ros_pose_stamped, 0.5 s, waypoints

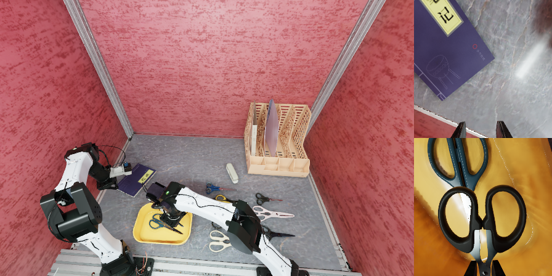R 164 138 80, -2 10 -99, 88 -46 -7, 13. L 285 435 129, 7 -15 -99, -86 -51 1, 29. Camera -86 -17 862, 69 5 -72, 7 -100 0
right_pose: {position: {x: 0.1645, y: 0.1377, z: 0.0804}, orientation: {x: -0.855, y: -0.516, z: -0.017, w: 0.050}}
right_gripper: {position: 0.0128}
left_pose: {position: {x: 0.2854, y: 0.4350, z: 0.1288}, orientation: {x: 0.865, y: -0.495, z: 0.069, w: 0.048}}
left_gripper: {position: 0.0292}

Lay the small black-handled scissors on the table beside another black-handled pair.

right_pose: {position: {x: 0.1579, y: 0.1281, z: 0.0987}, orientation: {x: -0.858, y: -0.511, z: -0.014, w: 0.047}}
right_gripper: {position: 0.0000}
left_pose: {position: {x: 0.2853, y: 0.4349, z: 0.1290}, orientation: {x: 0.865, y: -0.495, z: 0.068, w: 0.047}}
left_gripper: {position: 0.0298}
